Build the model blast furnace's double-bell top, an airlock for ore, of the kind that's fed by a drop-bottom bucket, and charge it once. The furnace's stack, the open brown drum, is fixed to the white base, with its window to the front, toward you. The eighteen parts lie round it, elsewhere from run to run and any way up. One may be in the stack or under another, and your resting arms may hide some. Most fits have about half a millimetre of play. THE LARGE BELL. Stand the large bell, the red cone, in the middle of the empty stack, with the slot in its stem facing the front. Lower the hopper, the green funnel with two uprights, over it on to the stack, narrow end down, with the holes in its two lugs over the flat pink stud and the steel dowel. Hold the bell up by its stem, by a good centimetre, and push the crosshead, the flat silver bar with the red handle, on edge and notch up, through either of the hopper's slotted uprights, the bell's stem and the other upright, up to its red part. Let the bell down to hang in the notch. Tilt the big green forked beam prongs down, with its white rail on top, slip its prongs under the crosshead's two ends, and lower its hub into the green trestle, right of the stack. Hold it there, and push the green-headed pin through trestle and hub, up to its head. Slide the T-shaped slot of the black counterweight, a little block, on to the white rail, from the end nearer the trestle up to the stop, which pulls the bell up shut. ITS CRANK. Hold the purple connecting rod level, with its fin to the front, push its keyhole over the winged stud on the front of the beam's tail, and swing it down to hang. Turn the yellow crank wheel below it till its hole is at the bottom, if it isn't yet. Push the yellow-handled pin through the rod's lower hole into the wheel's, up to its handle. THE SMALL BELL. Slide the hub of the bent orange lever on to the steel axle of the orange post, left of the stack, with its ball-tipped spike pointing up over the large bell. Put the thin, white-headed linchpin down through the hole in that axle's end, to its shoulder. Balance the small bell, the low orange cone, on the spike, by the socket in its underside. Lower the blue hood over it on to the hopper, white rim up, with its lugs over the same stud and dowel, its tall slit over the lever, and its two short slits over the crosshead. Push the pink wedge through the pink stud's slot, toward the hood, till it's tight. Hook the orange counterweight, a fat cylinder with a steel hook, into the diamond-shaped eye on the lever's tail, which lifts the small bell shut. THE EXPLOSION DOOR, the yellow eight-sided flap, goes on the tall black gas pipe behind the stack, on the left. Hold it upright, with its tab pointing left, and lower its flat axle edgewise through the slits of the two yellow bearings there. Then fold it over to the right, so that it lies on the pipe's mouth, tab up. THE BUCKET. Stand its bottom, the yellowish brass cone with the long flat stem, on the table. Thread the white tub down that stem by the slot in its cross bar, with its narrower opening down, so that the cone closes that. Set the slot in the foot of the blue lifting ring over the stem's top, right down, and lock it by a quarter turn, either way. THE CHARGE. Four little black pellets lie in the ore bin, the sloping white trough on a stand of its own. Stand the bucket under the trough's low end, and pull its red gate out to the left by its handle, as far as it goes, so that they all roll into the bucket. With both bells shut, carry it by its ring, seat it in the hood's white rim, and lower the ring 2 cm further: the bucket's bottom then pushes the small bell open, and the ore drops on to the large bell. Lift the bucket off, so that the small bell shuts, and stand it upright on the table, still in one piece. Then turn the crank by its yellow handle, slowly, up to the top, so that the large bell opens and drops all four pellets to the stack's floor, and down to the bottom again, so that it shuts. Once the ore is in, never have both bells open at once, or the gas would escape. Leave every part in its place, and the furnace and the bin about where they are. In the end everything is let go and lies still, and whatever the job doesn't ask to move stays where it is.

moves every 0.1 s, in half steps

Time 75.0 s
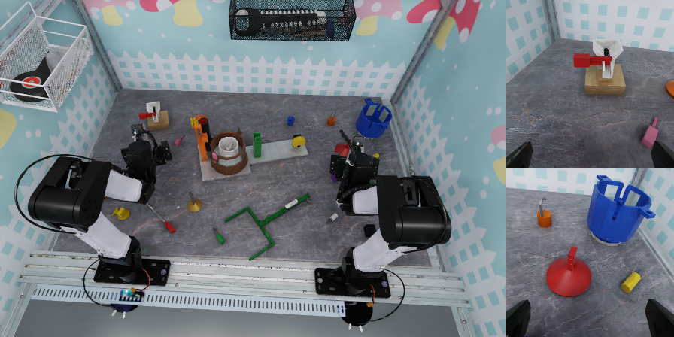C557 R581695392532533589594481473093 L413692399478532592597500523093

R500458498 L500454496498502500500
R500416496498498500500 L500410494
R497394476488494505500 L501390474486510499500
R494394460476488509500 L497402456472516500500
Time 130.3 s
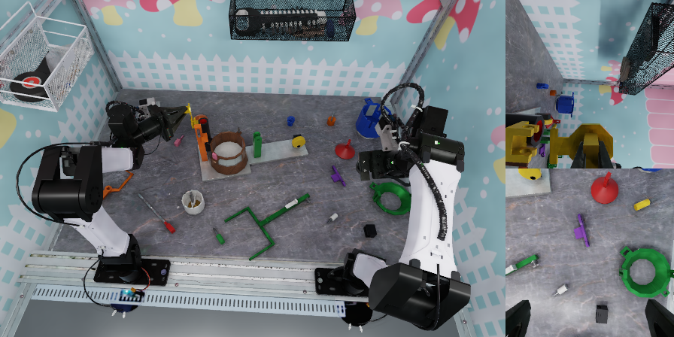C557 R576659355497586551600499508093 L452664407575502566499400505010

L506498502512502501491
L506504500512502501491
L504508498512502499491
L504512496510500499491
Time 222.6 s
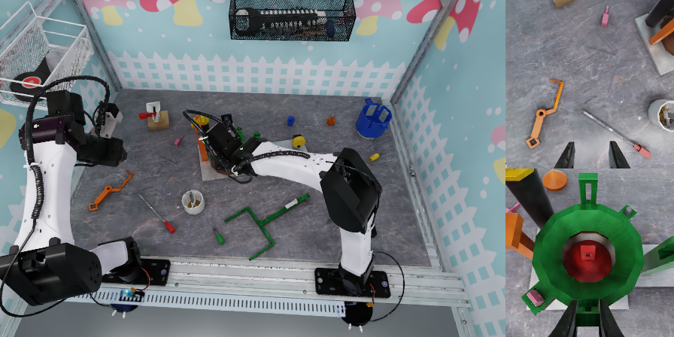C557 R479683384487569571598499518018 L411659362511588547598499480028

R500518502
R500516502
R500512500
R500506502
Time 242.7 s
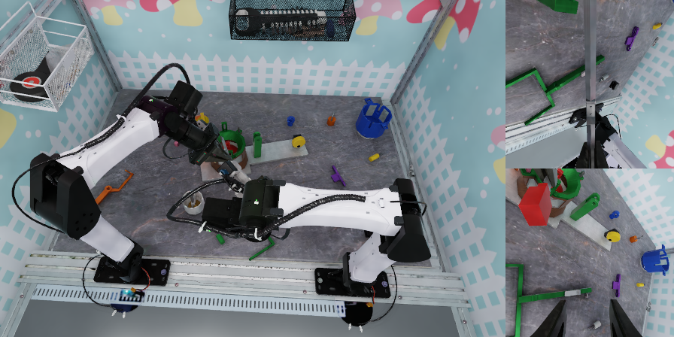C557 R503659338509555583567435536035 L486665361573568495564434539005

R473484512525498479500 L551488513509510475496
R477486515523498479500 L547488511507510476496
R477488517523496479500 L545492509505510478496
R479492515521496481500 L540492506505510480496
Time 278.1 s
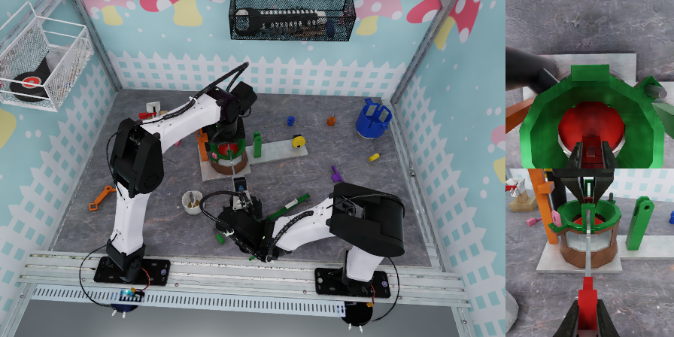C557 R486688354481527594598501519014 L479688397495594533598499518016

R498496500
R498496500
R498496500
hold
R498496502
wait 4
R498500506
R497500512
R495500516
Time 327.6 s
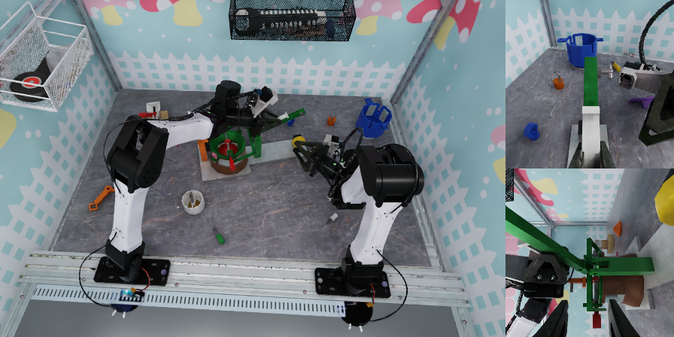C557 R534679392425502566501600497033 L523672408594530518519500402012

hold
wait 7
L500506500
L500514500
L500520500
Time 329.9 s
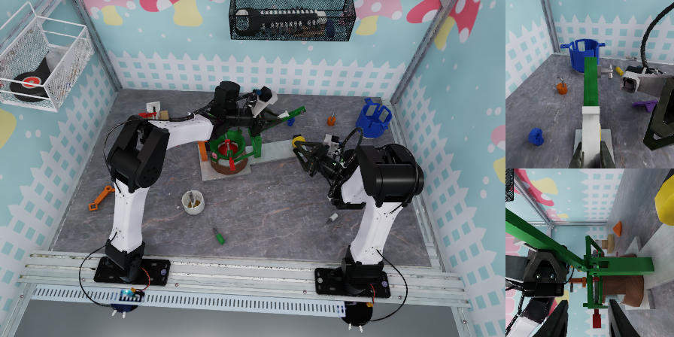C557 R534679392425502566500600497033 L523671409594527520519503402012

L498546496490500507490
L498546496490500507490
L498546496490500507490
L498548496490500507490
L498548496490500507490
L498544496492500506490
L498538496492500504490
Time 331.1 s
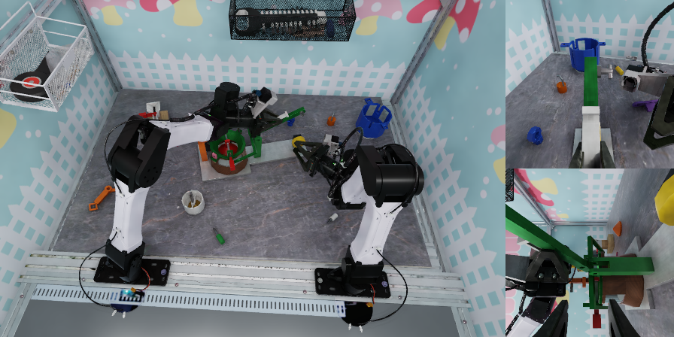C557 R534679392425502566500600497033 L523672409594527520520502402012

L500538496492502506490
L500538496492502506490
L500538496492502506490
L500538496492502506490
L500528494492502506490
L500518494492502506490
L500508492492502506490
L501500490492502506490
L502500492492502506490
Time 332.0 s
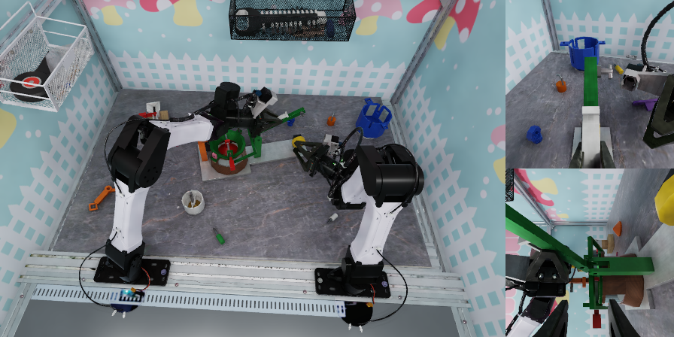C557 R534679392425502566500600497033 L523673409594528519519502402012

L502498492494502504490
L502498492496502504490
L502496492
L502496492
L502496492
L502496492
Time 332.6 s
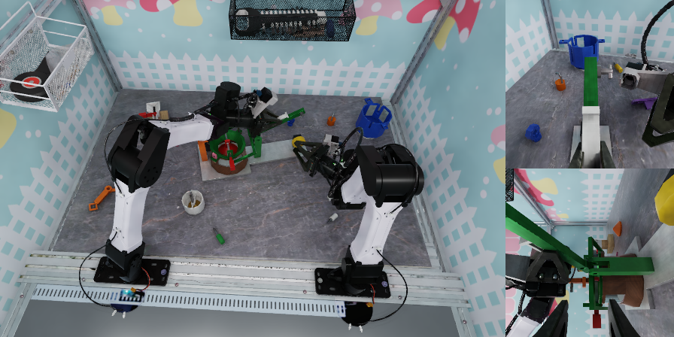C557 R534679392425502566500600497033 L523673409594529519519501402012

L502496494
L502496494
L502494494
L502494494
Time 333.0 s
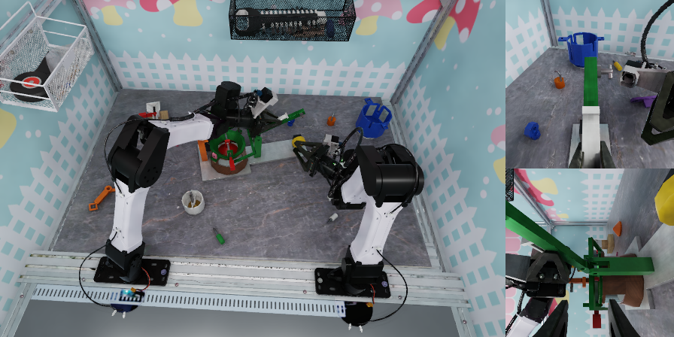C557 R534679392425502566500600497033 L523673409594530518519501402012

L502494494
L502492494
L502494494
L502494494
L502492494
L502494494
L502494494
L502492494
L502490492
L504488492
L503488490
L503488490
L502490494
L502494496
L502494494
L502492494
L502492494
L502492494
L502492494
L502492494
L502492494
L502494496
L502494496
L502492496
L502492496
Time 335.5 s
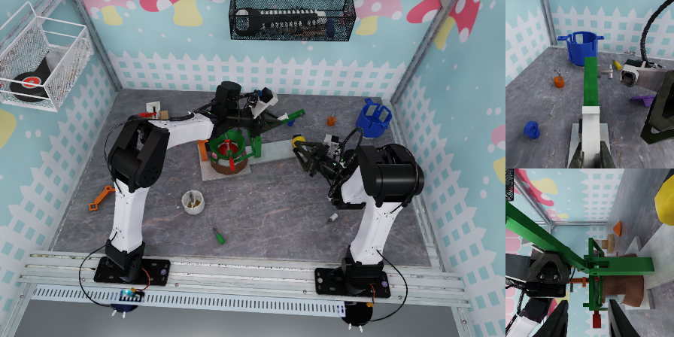C557 R534679392425502566500600497033 L523673408593531518519500402012

L502492496
L502492496
L502490496
L504488494
L502486496
L502482498
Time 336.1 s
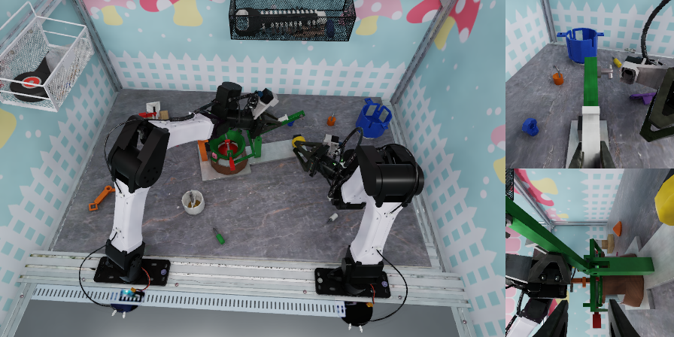C557 R534679392425502566500600497033 L523674408593532518519500402012

L502482498
L502484498
L502484498
L502484498
L502484498
L502484498
L502484498
L502484498
L502484500
L502484498
L502486498
L502486498
L502486498
L502486498
L502486498
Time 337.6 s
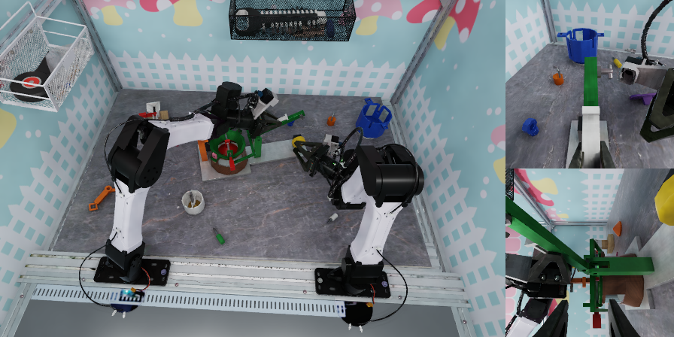C557 R534679392425502566500600497033 L523674408593532518519500402012

L502488498
L502490500
L500492500
L500494500
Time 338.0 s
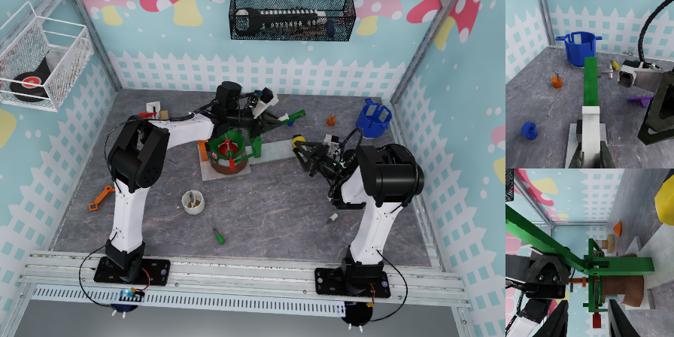C557 R534679392425502566500600497033 L523673408594530517518499402012

L500496502
L496496506
L494498508
L493498510502494502490
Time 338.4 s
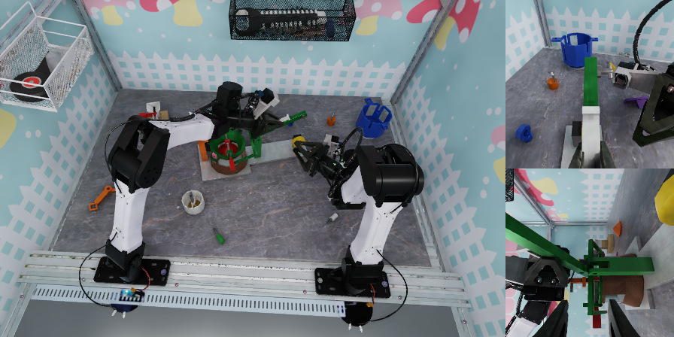C557 R534679392425502566500600497033 L524673407594530515516498401012

L493498510504494502490
L491498515504494500490
L489500517504494500490
L489498519504492500490
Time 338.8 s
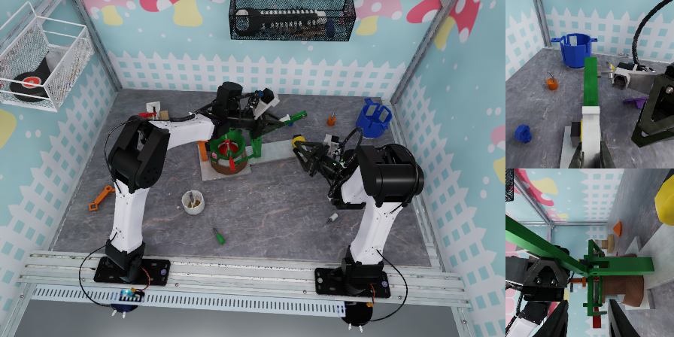C557 R534679392425502566500600497033 L524673406594530515516498401012

L487500519504492502490
L487500519504492502490
L487500519504494502490
L487500519504494502490
L489500519506492502490
L489500519506492502490
L487502519506492502490
L487500519504492502490
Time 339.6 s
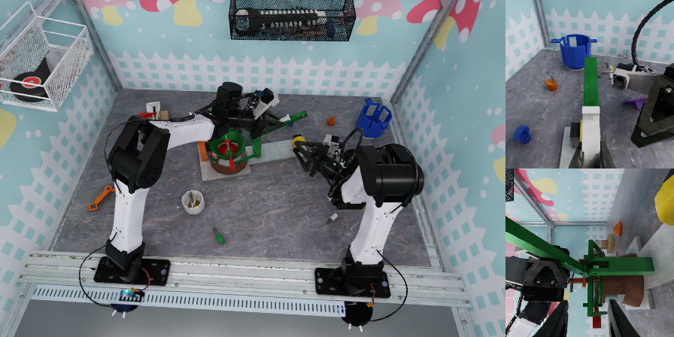C557 R534679392425502566500600497033 L524673406594529515516498401012

L487500519504492502490
L487502519504492502490
L487502519504492502490
L487502519504492502490
L487502519504492502490
L487502519504492502490
L489502517504494504490
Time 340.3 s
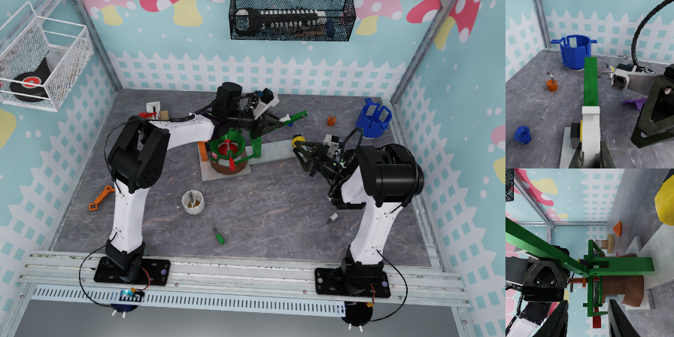C557 R534679392425502566500600497033 L524673406595529515516498401012

L491502517504494504490
L491502517504494504490
L491502515504494502490
L489502521504492504490
L486502527506490504490
L485502525506490504490
L487502525506490504490
L489502519504492504490
L493502514504494502490
L493502514504494502490
L493502514504494502490
L491502515504494504490
L491502517504494504490
L493502514504494502490
L493502514504494502490
L493502514504494502490
L493502514504494504490
L493502514502494504490
L493502512502494502490
L493502510
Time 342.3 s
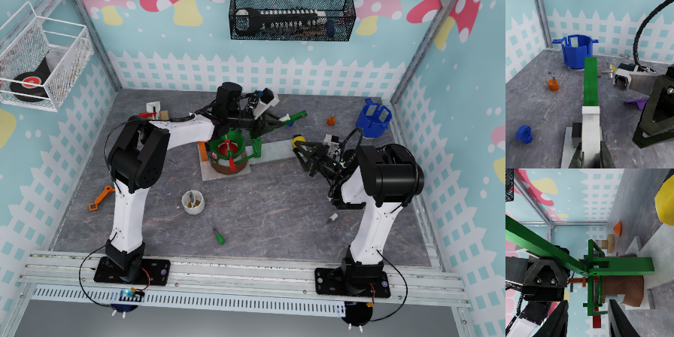C557 R534679392425502566500600497033 L524673407594529516517499401012

L493502510
L493502510
L493502510
L495500510
L495502510
L494500508
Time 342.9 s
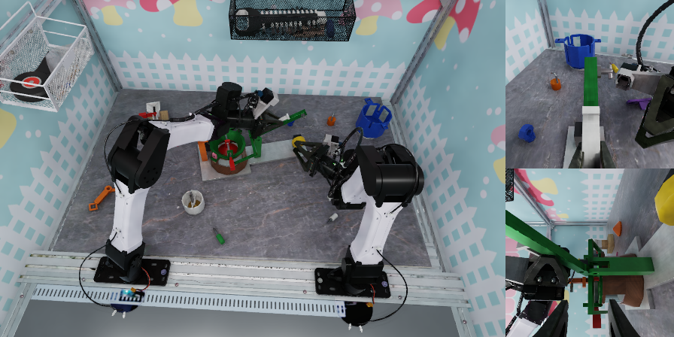C557 R534679392425502566500600497033 L524673407594529517518499402012

L496500506
L496500504
L496500504
L496500504
L496500504
L498500502
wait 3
L500506500
L500512500
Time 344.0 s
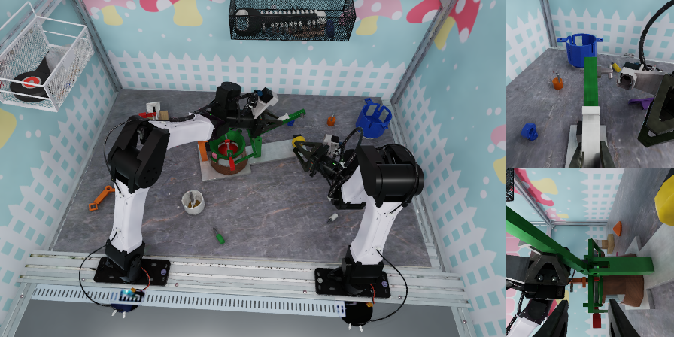C557 R534679392425502566500600497033 L523673408594529518519499402012

L500512500
L500516502
L500524502
L500524502
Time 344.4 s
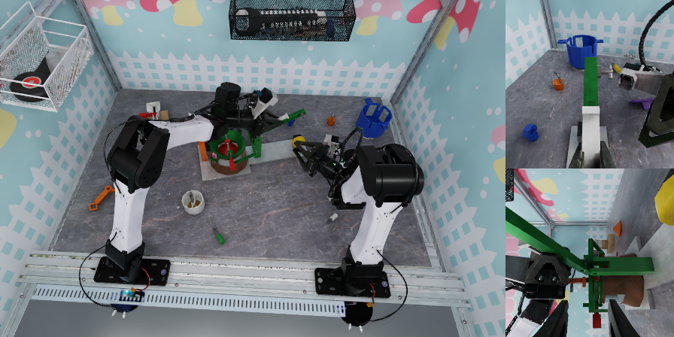C557 R534679392425502566500600497033 L523673408594528519519500402012

L500530502
L500536500
L500536500
L502534500
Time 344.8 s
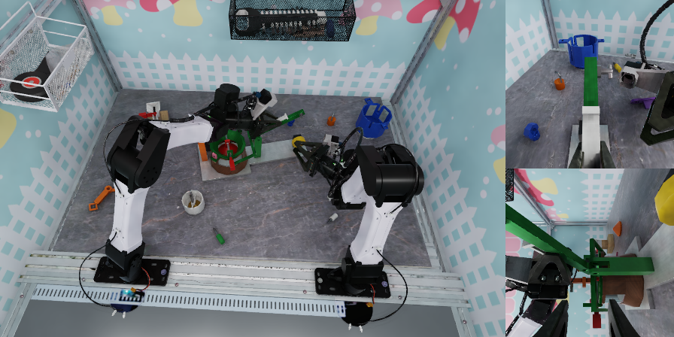C557 R534679392425502566500600497033 L523674408594528519520501402012

L504530500
L504528500
L504528500
L504528500
L504528500
L504528500
L504528500
L504528500
L502524500
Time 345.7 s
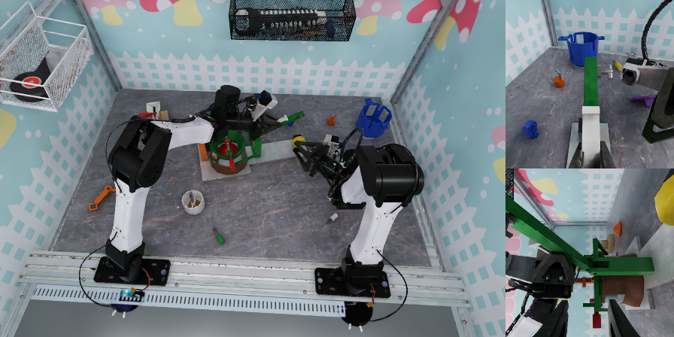C557 R534679392425502566500600497033 L523676408594529519520500402012

L502514500
hold
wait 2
L506510498499502510490
L510520497497502520490
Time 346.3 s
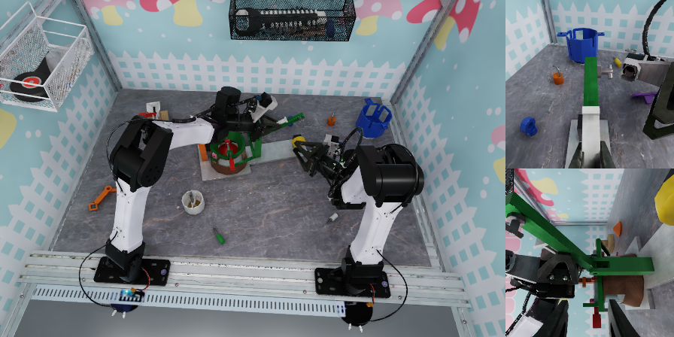C557 R534679392425502566500600497033 L523678408593531518519500402012

L508518500497502518490
L506516502497500520490
L506516502497500522490
L506512502497498520490
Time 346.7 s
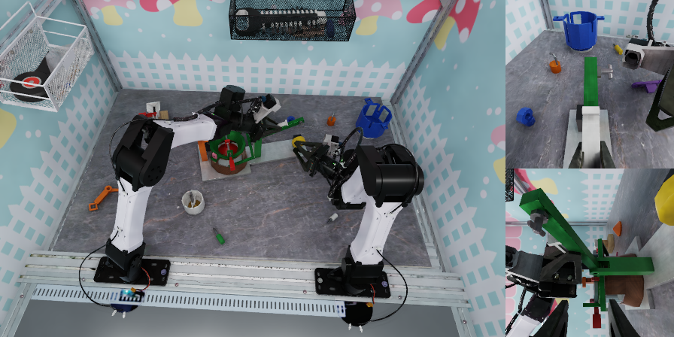C557 R534679392425502566500600497033 L523681408590540517519500402012

L506512504497498522490
L504514502495498524490
L504516502495498526490
L502520502496498528490
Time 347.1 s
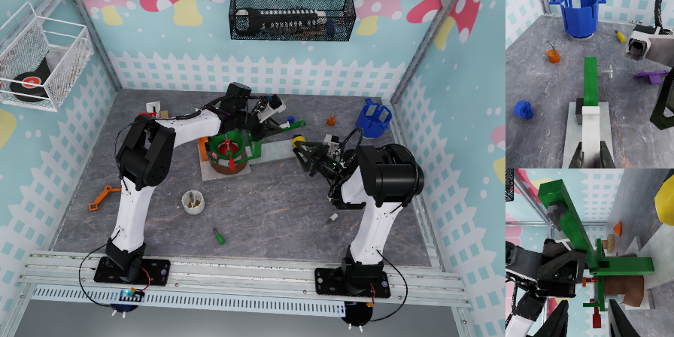C557 R534679392425502566500600497033 L524683408586549516519500402012

L500516502497498522490
L498512500497500516490
L496506500499500510490
L496500500498500506490
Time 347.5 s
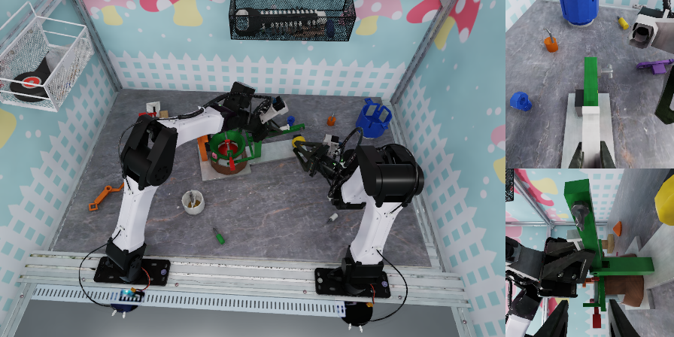C557 R534679392425502566500600497033 L524685408582555516519500402012

L500494502
L500492502
L500492502
L502492502
L502490502
L500492502
L500492502
L502490502
L502490502
R509498518500500496500 L500490502
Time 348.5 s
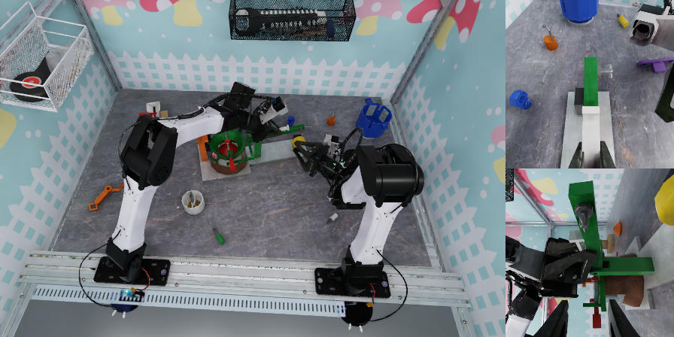C557 R534679392425502566501600497033 L524685408582555516519500402012

R518498535502498492500 L502490502
R516496533504498492500 L502490502
R520498537505500490500 L502490502
R520506531501500488500 L502490502
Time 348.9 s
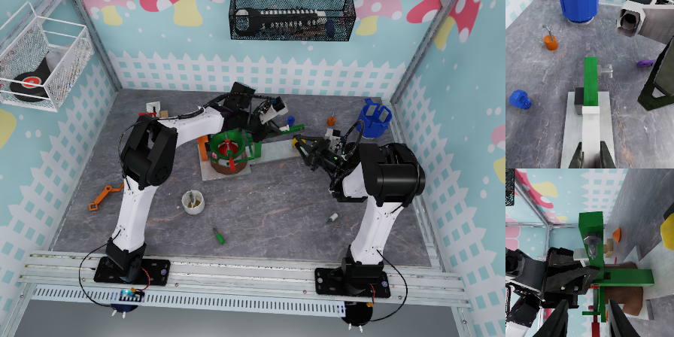C557 R535678397425503566504600499033 L524685408582555516519500402012

R520506533501498488500 L502490502
R517506525502498492500 L500492502
R515508519500498492500 L500496502
R513510517500498492500
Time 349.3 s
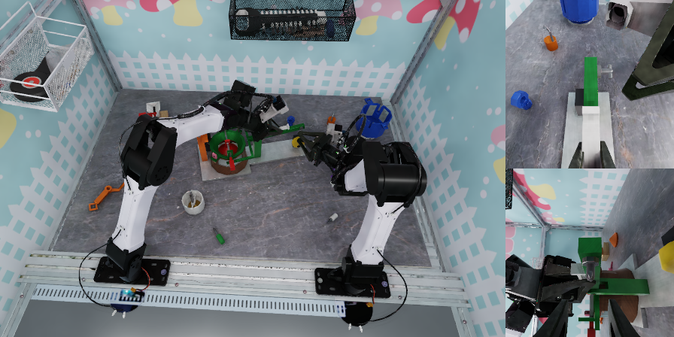C557 R537677400425505566508600501033 L524684408581556516519500402012

R513508521500500492500
R515506521502500494500
R515506521500500494500
R517508521500500494500
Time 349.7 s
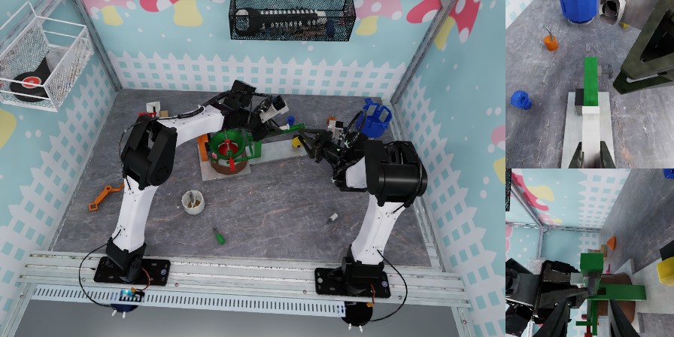C557 R538677403425507566511599502033 L524684408581556515519500402012

R515510517
R511510511
R508512506
R506510506
